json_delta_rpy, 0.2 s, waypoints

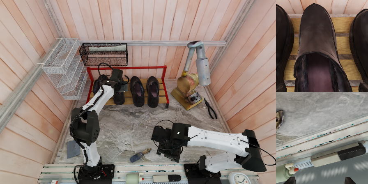R 48 -79 132, -16 7 -98, -37 -93 0, 61. L 491 202 194, 68 3 -73, 4 -100 -1, 91. Camera -120 78 871, 64 -2 -77, -1 -100 1

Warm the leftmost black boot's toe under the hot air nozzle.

{"right": {"position": {"x": -0.1, "y": 0.1, "z": -0.4}, "rotation": {"roll": -0.2, "pitch": 0.2, "yaw": -0.5}, "grip": 0.65}, "left": {"position": {"x": -25.3, "y": 12.8, "z": 54.6}, "rotation": {"roll": -0.8, "pitch": -4.3, "yaw": -1.4}, "grip": 1.00}}
